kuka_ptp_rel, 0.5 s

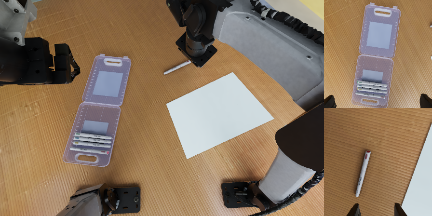R joints 29 118 109 -66 19 75, 425 -58 143, 37 -17 -91, -72 -67 -17, 41. L joints 13 78 98 -84 7 11, 276 275 294, 44 -1 -90, 1 -100 2, 93. Camera 87 67 560, 36 -3 -93, -4 -100 1

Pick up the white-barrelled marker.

R: PTP_REL {A1 6.26, A2 17.28, A3 12.51, A4 -1.77, A5 4.16, A6 14.86}
R: GRIP(39.7)
